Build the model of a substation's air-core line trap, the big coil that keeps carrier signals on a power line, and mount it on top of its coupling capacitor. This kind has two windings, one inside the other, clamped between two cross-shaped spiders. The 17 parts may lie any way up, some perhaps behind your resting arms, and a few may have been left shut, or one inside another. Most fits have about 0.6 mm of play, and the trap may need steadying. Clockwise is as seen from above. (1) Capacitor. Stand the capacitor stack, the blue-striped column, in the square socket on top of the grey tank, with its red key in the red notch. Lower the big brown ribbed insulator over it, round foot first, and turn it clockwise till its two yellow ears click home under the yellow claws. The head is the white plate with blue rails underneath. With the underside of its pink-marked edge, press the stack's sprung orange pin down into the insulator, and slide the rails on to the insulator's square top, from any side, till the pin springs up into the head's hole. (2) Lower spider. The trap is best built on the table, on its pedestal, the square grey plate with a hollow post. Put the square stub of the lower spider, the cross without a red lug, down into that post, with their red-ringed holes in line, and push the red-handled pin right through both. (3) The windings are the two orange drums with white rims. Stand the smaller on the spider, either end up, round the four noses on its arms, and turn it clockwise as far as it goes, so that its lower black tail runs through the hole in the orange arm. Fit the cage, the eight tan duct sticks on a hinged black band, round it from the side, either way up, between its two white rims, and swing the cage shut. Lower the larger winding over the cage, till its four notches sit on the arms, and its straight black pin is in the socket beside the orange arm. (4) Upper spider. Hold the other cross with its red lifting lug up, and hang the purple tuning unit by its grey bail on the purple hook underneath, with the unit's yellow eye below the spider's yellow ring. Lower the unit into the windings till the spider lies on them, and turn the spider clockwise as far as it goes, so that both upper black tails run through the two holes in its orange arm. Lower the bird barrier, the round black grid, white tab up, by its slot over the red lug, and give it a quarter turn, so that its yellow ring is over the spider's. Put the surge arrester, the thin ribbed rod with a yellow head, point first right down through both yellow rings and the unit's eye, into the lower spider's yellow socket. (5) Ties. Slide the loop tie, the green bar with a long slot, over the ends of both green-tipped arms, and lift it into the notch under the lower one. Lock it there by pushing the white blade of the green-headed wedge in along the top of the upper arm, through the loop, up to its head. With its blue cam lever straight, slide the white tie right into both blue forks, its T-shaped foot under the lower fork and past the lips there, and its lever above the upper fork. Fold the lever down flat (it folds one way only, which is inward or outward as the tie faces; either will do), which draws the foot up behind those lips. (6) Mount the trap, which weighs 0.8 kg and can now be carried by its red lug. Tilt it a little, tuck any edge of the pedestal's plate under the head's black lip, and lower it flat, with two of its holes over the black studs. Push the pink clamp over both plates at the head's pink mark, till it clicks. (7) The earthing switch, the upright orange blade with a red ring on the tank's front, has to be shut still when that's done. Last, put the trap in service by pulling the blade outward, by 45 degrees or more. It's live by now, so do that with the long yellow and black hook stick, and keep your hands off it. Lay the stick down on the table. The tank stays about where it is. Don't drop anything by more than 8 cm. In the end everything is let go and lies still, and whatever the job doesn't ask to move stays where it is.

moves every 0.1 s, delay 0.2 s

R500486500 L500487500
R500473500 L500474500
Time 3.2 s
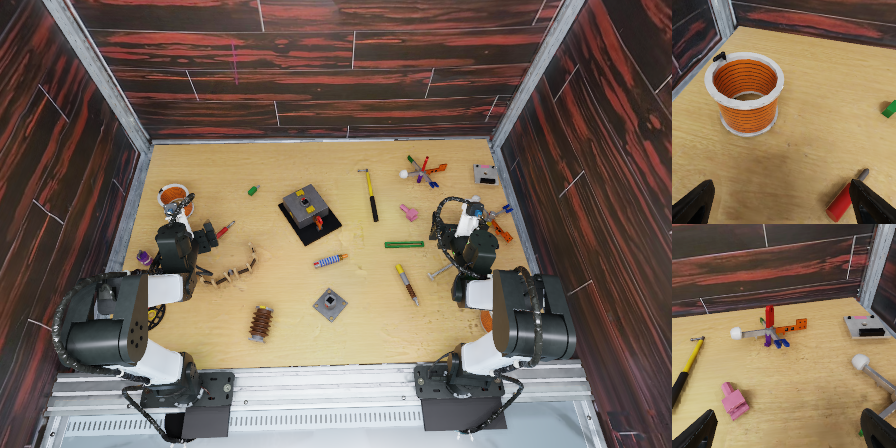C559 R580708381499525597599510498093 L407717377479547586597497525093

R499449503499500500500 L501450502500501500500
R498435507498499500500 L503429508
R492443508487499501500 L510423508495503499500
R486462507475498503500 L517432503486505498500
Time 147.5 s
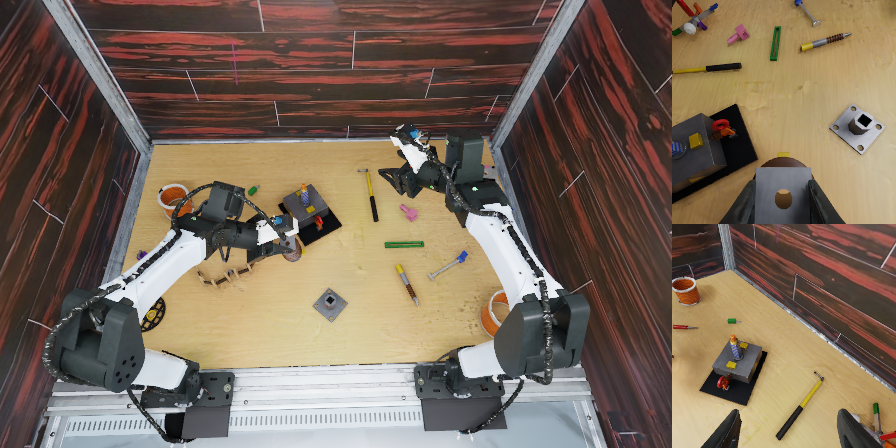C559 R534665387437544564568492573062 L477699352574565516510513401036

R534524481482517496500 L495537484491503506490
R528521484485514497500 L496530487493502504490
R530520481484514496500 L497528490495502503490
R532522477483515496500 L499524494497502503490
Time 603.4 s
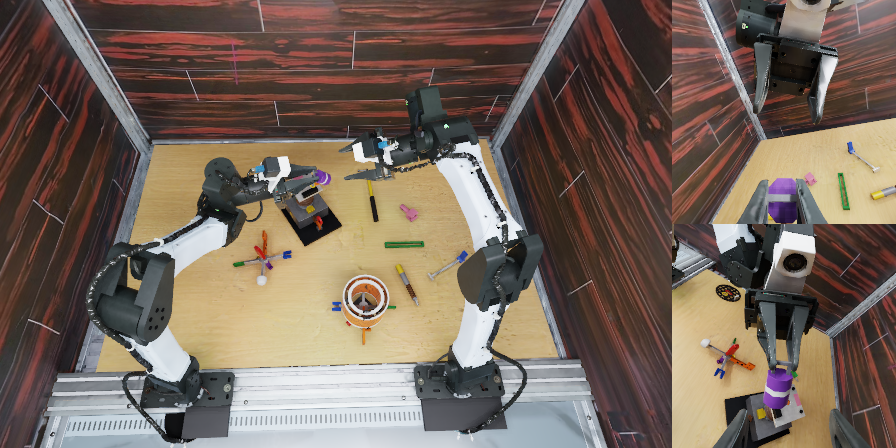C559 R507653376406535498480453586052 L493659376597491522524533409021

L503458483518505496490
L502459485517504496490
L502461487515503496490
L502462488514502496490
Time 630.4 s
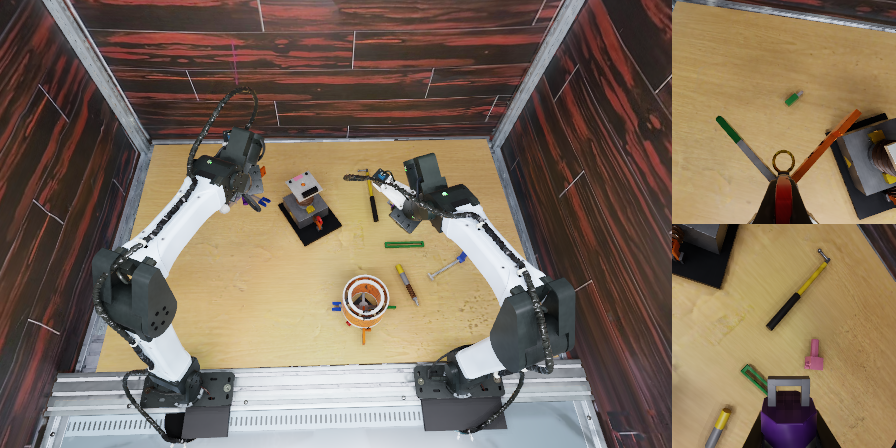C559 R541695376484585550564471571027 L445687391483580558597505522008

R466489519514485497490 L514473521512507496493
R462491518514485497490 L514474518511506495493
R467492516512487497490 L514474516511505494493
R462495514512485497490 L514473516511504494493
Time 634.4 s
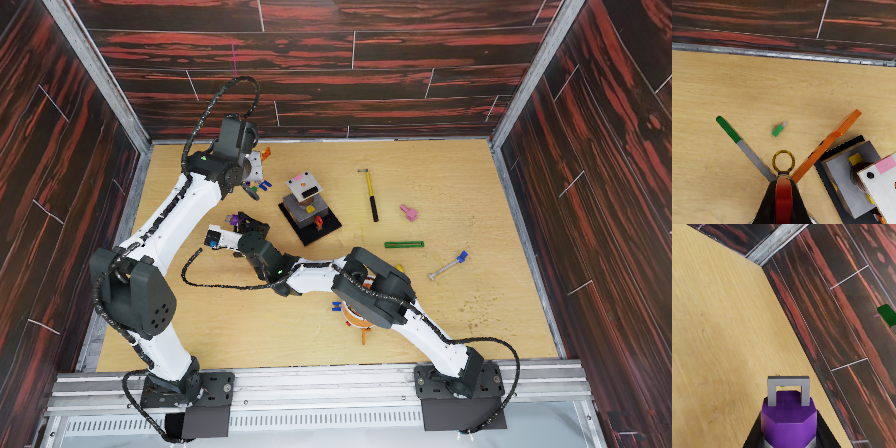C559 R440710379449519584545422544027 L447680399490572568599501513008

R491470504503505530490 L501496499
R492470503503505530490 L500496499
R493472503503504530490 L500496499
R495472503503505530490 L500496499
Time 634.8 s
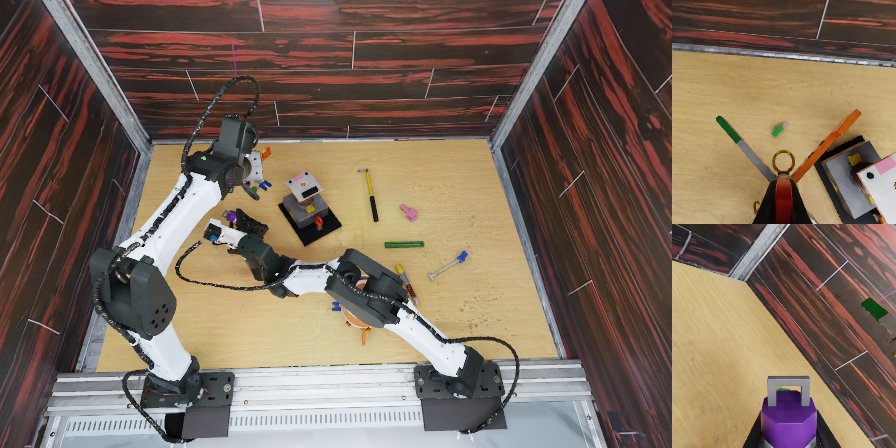C559 R438709381451510586561433542027 L447680399490572568599501513008

R497472503504505530490 L501496498
R501473505504505530490 L501496498
R504473506504506529490 L500496499
R505474506504506528490 L500496499
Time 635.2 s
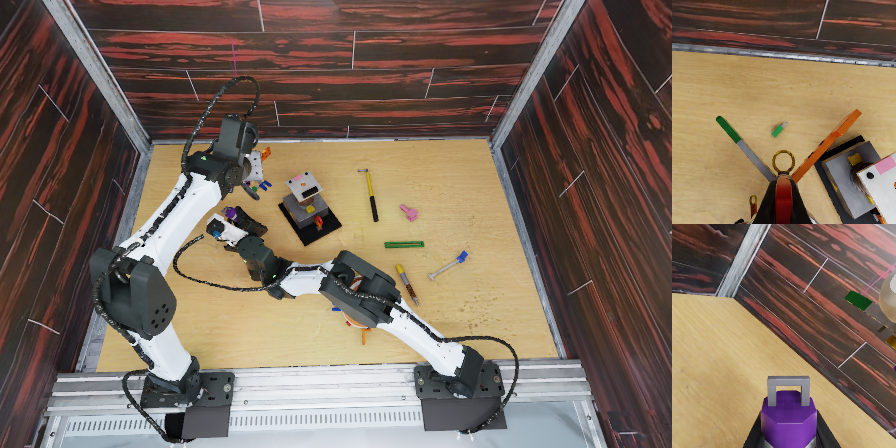C559 R437708383454501589575446539027 L447680399490572569599501513008

R506474506505506527490 L500496498
R507475505505506525490 L500497498
R509476505505506523490 L500496499
R510478505505506522490 L500496499
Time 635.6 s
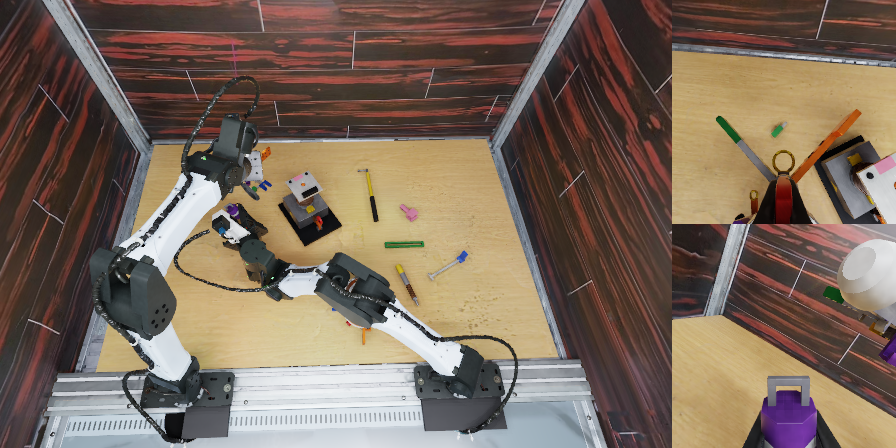C559 R438707385459492591585460535027 L447680399490572569599501513008

R510478505505506522490 L500496498
R512480506505506522490 L500496498
R514482507505506521490 L500496498
R515482507505507520490 L500496498
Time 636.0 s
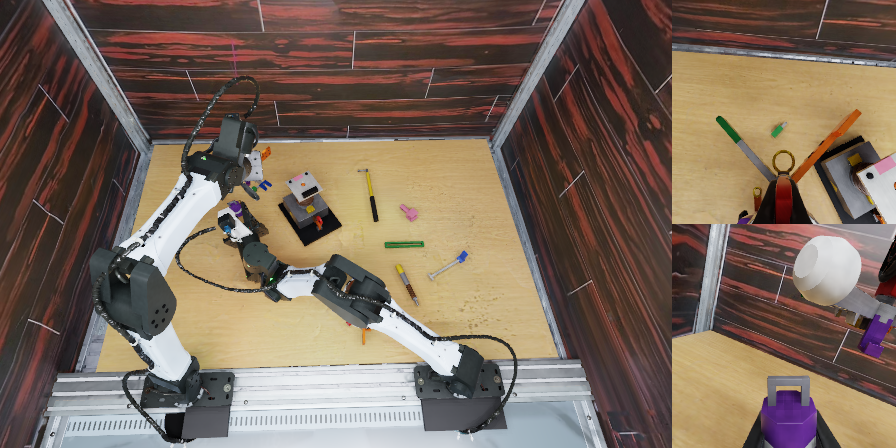C559 R440706386466485593591472529027 L447680399490572569599501513008

R516482507504507519490 L499496498
R515483506504507518490 L499497499
R514484505504506516490 L500497499
R515485506505506516490 L500497498
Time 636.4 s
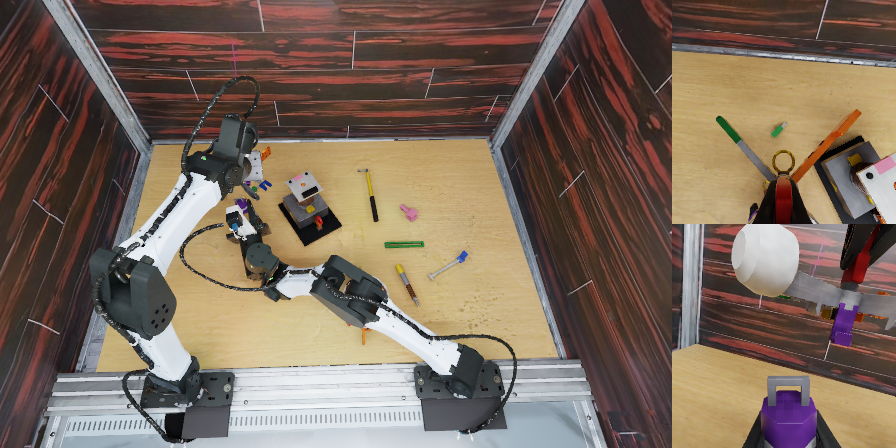C559 R443706389474480595596483523027 L447680399490572569599501513008

R516487506504507515490 L500497498
R513487505504505513490 L499497499
R510484505503504511490 L499497499
R507481504503502509490 L500497499
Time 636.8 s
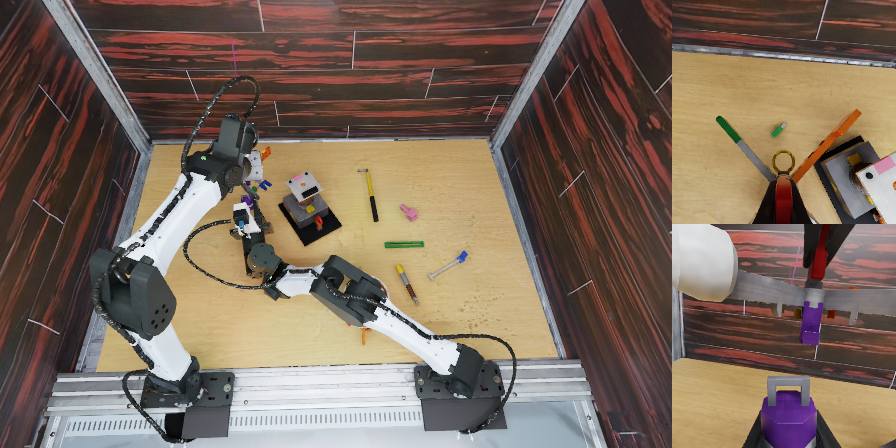C559 R447705391482477596598491516027 L447680399490572569599501513008

R505480504503502509490 L500497498
R503479504504501508490 L500497498
R501476504504500507490 L499497499
R500478504503500506490 L499497499
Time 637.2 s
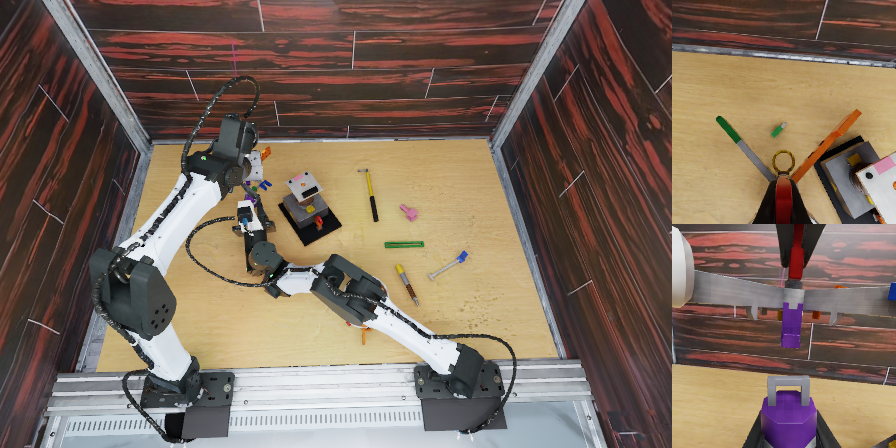C559 R449704392486476596599495513027 L447680399490572569599501513008

R500481503503500505490 L499497499
R499482502503499505490 L500497498
R499484501502499504490 L500497498
R499486500502499504490 L500498499
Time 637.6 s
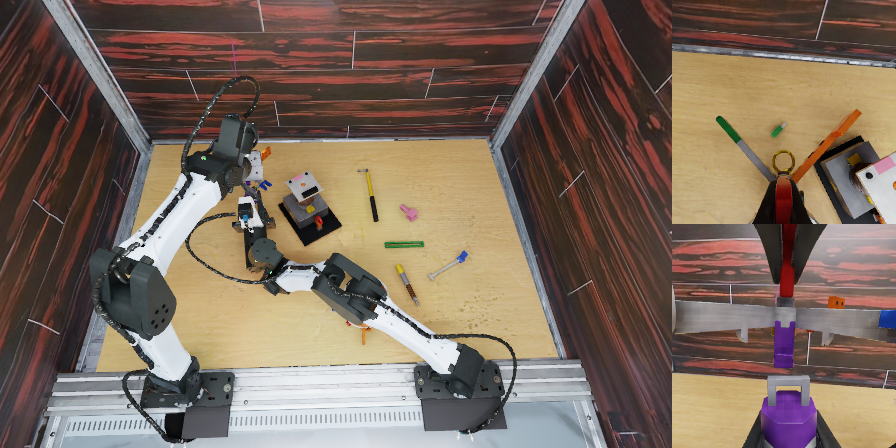C559 R450701394487475596599497512027 L447680399490572569599501513008

R498486500502499504490
R498486500502499504490
R498486500502499504490
R498486500502499504490
R498486500502499504490
R499487500502499503490
R499490500
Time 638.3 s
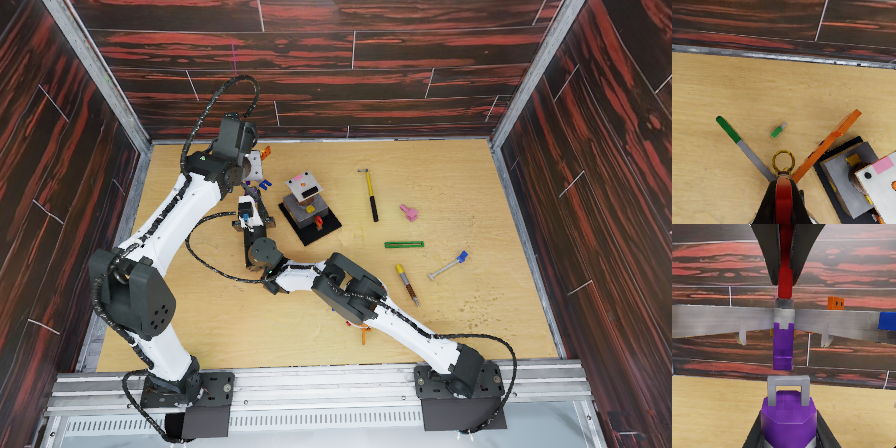C559 R449701394487474596599498512027 L447679399490572569599501513008

R499492500
R499492500
R499492500 L500502499
R499492500
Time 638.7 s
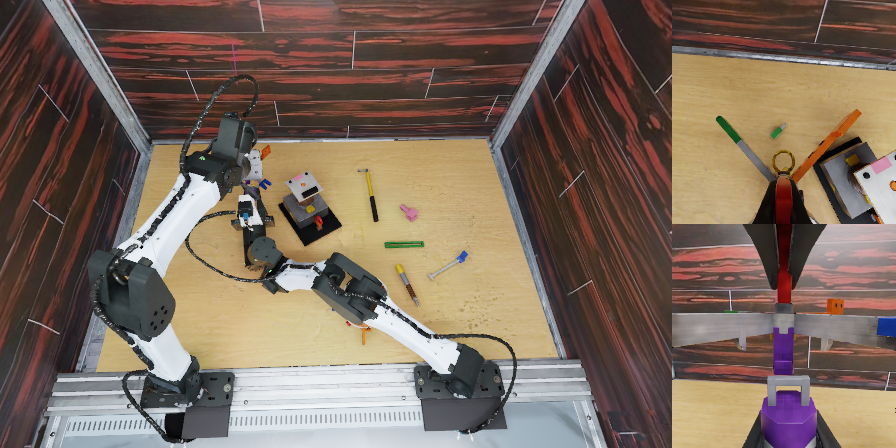C559 R449700394488474596599499512027 L447679399491571569599501513008

R499492500
R499493500
R499494499
R500494500
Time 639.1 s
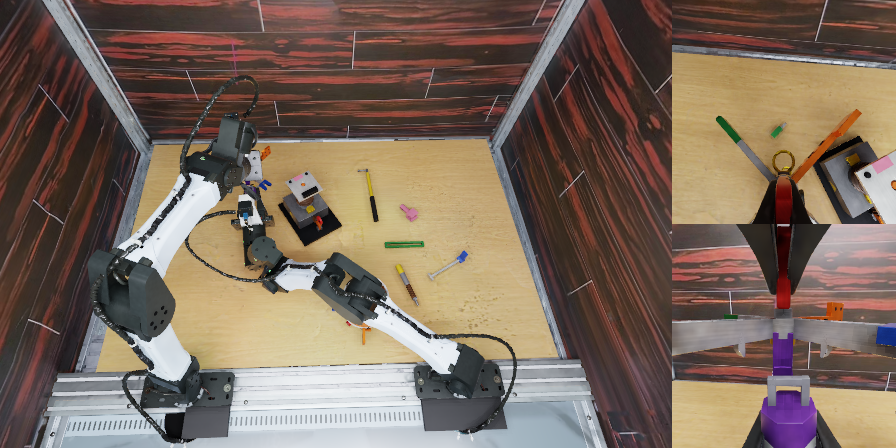C559 R449699394488474596599499512027 L447679399491572569599501513008

R499494500
R499495500
R499495499
R499495499
R499495499
R499495499
R499495499
R498495500
R497494501
R498494502
R498495502
R498499502
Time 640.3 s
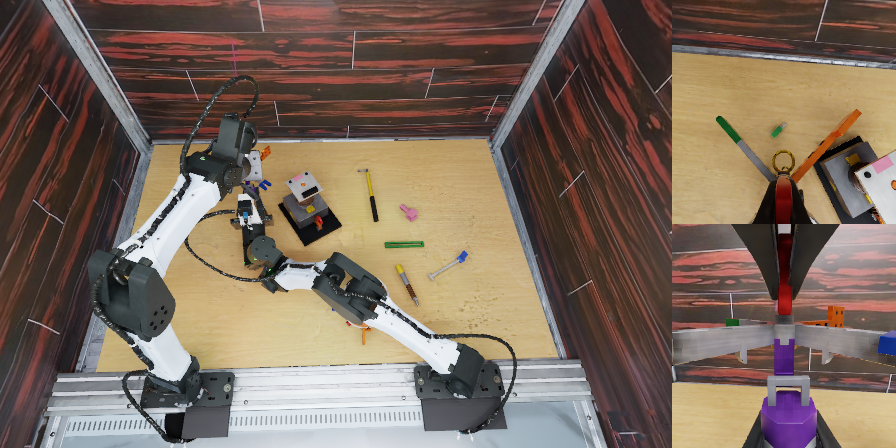C559 R449698394488473595599500513027 L447679399491572569599501513008

R498499502500499500490
R499500502
hold
hold
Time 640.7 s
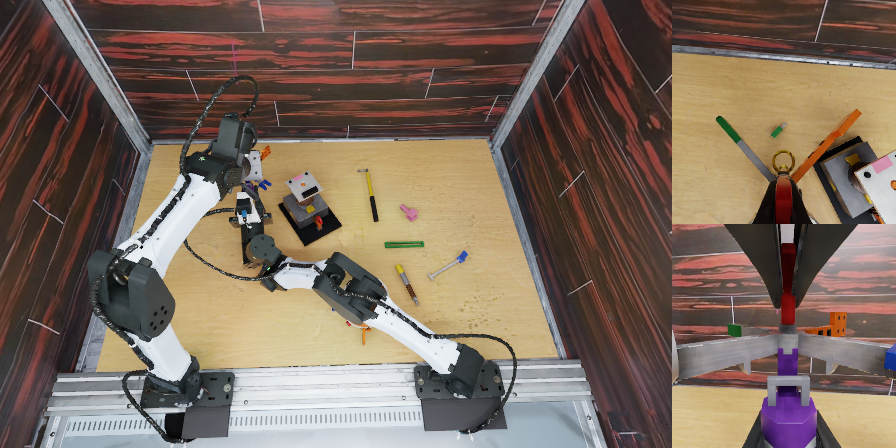C559 R448697394487473595599500513027 L447679399491571569599501513008

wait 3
R500501502
R500500503
R500500504
R500500504
R500500504
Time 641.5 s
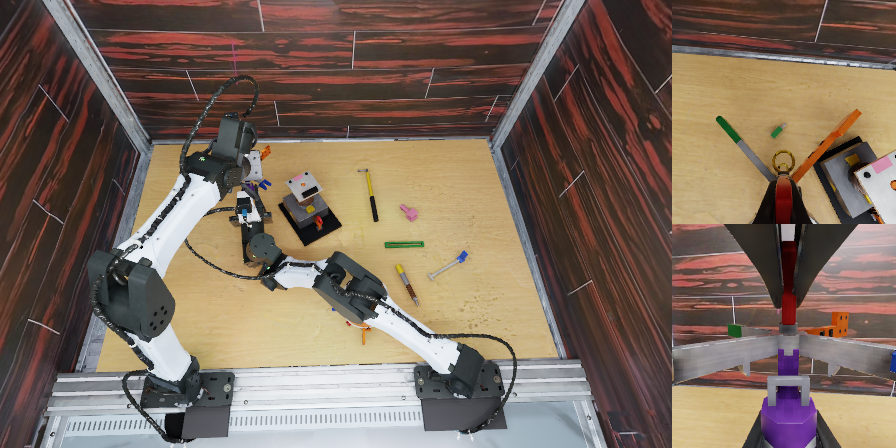C559 R448697395487473595599500514027 L447679399491571569599501513008

R500501503 L499502499
R500501503 L499502499
R500502503 L499503498
R500502502 L500503498
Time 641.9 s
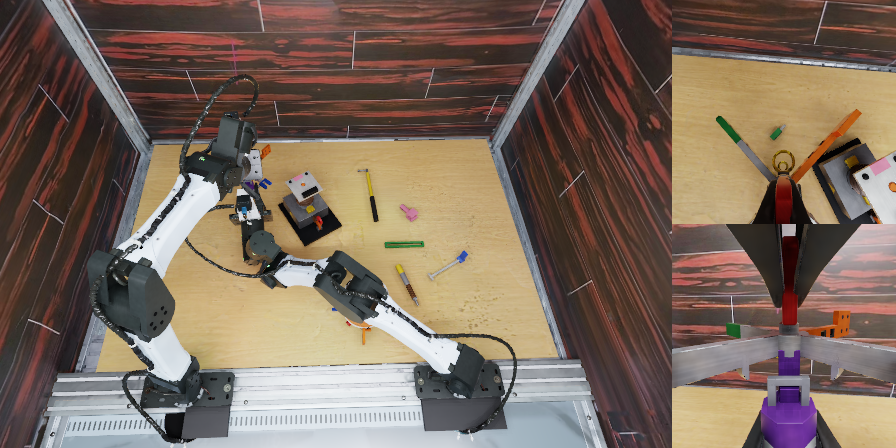C559 R448697396487473595599500514027 L447679399491571570599500513008

R499502501 L500503498
R499503501 L499505498
R499503501 L499505498
R500504500 L499505497
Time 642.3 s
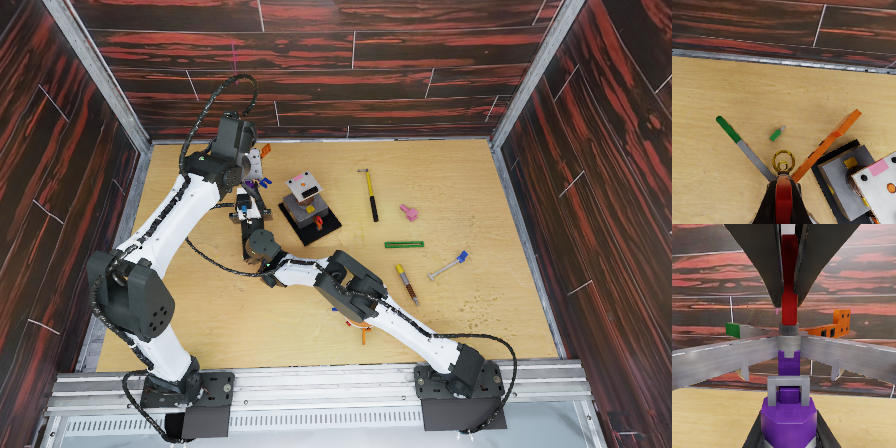C559 R448696397487473596599500513027 L447678399491570571599500513008

R500504500 L499505497497500501493
R500504500 L499505497497500501493
R499504500 L499505497497500501493
R499504500 L499505497497500501493
R499504500 L499505497497500501493
R500504500 L499505497497500501493
R500504500 L500505497
R500504500 L500505497
R500502500 L500503499
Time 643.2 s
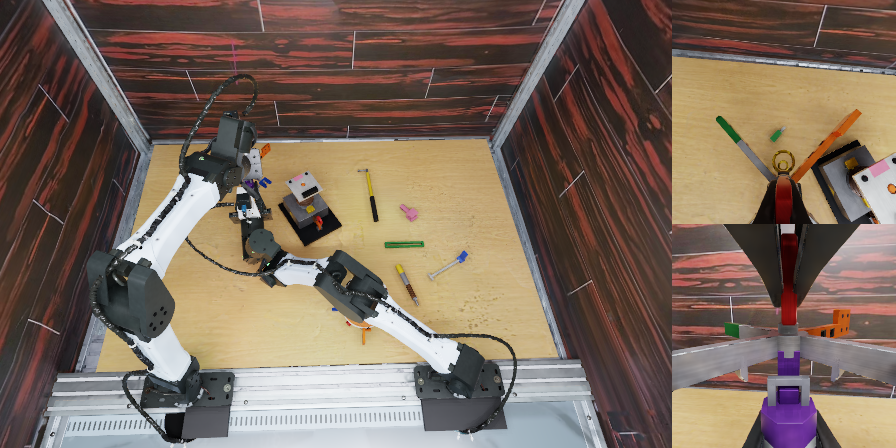C559 R448696397487473596599500513027 L447678399491570571599500513008

L500502500
hold
hold
hold
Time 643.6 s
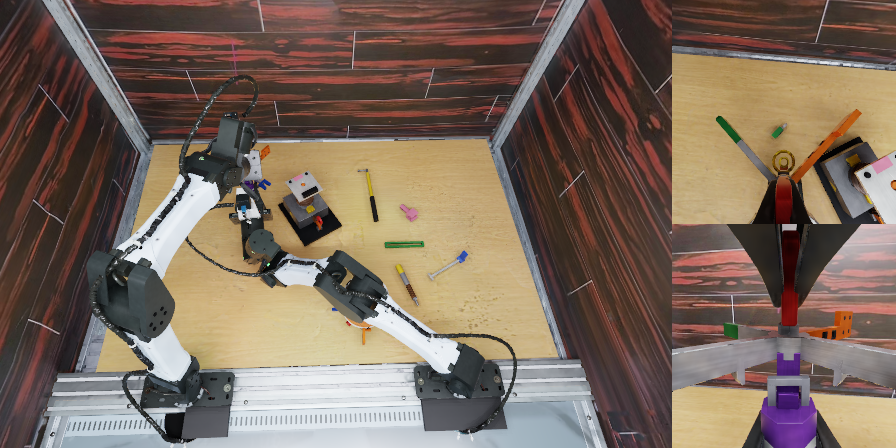C559 R448697397486474595599499514027 L447679398490571570599501513008

hold
L501502501
R501502500 L501502501
R501502500 L501502501
R502502500 L501502501
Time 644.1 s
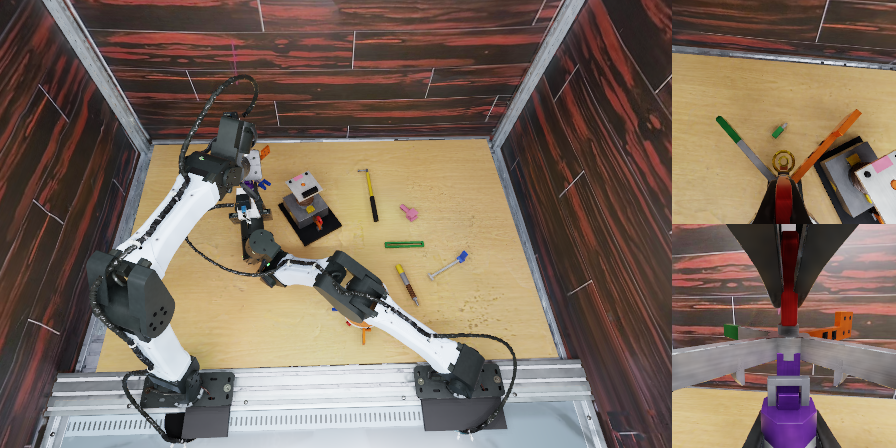C559 R448697397486473595599500514027 L447679398490571569599501513008

R502502500 L501502501
R502502500 L501502501
R501500498 L501502501
R499500497 L501502501
R501500499499502500490 L501502501
R503501502 L501502501
R505501504 L501502501
R504501504 L501501501
R504501504 L501502501
R504501504 L501502501
R504501504 L501502501
R504501504 L501502501
R504501503 L501502501
R504501503 L501502501
R503501503 L500502501
R503501502 L500502500
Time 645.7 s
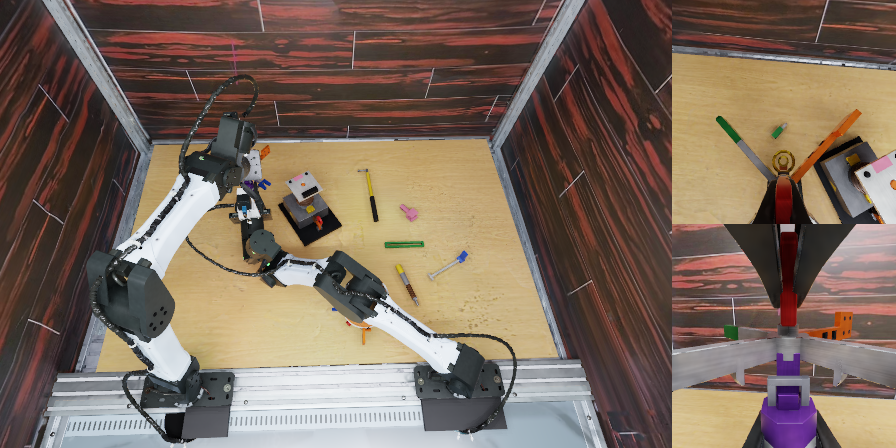C559 R448697397486472595599500514027 L447679398490571569599501513008

R503501502
R503501502
R503501502
R503501502
R503501502
R503501502
R502501501
R502501501
R502501501
hold
R502500501
hold
R500501500
R498502498
R499502499
R500502501
R499502500501500500490
R499503500
R499505500
R499507500500500499490
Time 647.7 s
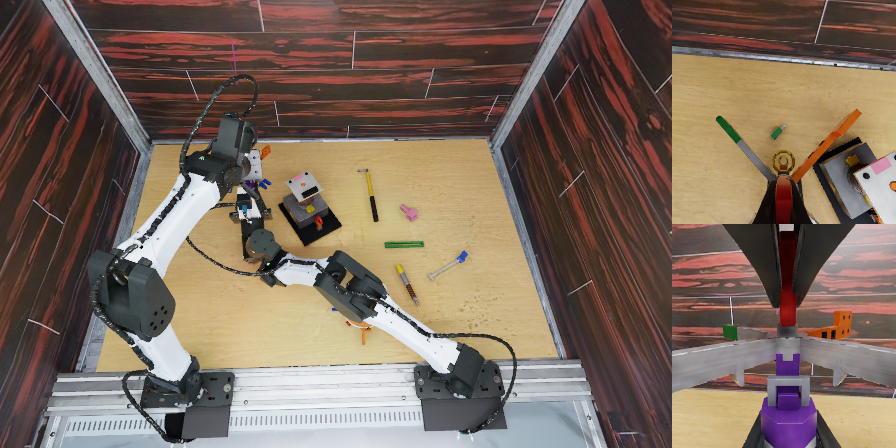C559 R448697398487473595599501513027 L447679399491571570599501513008

R499509500
R499511500499500497490
R500511500
R500511500
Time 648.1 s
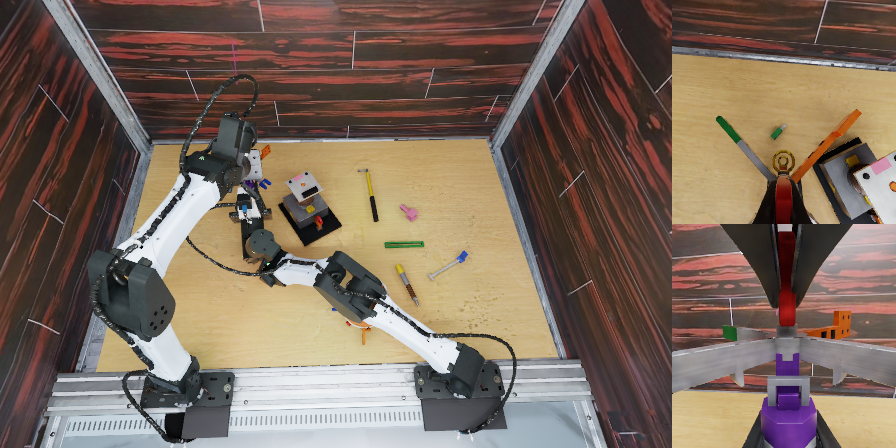C559 R448697398488472595599501513027 L447679399491571570599501513008

R500511500
R500511500
R500511500
R500511500
R499511500
R500510500
R500510500
R500509501
R500508501
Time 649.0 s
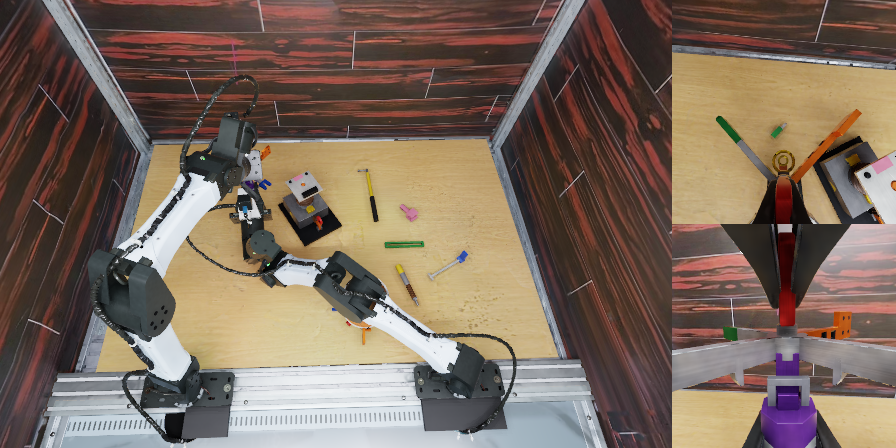C559 R448697397487472595599502514027 L447679399490572569599501513008

R500508501
R500508501
R500508501
R500509501
R500508501
R500508501
R500508501
R500508501
R500508501
R500508501
R499507501
R500507501
R500507501
R500506500
R500504499499501499490
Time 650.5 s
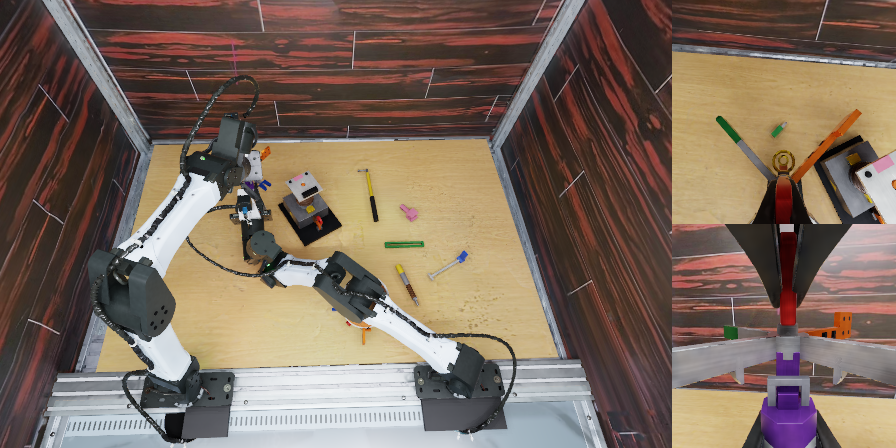C559 R448698397487472595599501514027 L447679399490572569599501513008

R498501498
R497499496499500501490
R498502496499500500490
R497505497498500500490
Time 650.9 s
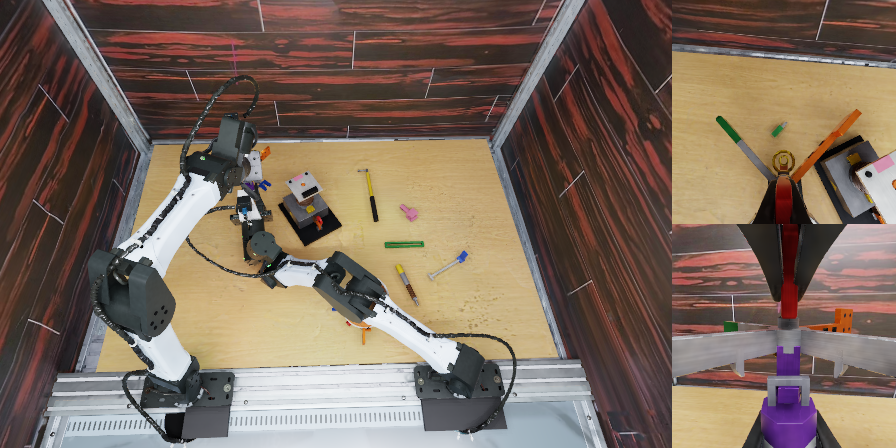C559 R448698397486472595599500514027 L447679398490572569599501513008

R498504498 L501498501
R498505500498501500490 L501498502
R499507501 L501498502
R499508502498501499490 L501498501
